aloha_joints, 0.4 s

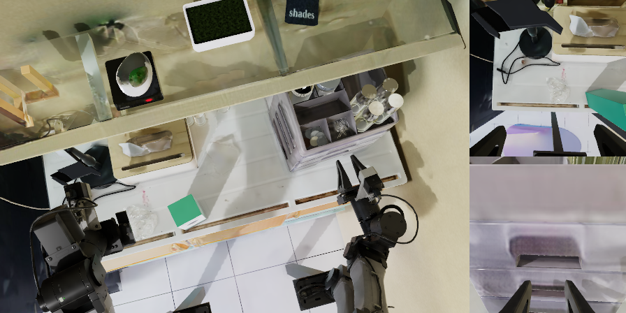R joints -39 59 6 49 -44 -3, 290 -297 131, 99 9 -4, 9 -100 -1, 35. L joints 13 77 98 -85 5 10, 271 268 260, 45 2 -89, 3 -100 0, 92. Camera 161 15 1096, 21 -5 -98, -24 -97 0
[0.221, 1.337, 1.710, -1.478, 0.095, 0.173, 1.00, -0.679, 1.023, 0.111, 0.849, -0.764, -0.058, 0.38]

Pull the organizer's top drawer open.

[0.221, 1.337, 1.710, -1.478, 0.095, 0.173, 1.00, -0.646, 1.086, 0.097, 0.970, -0.714, -0.025, 0.37]
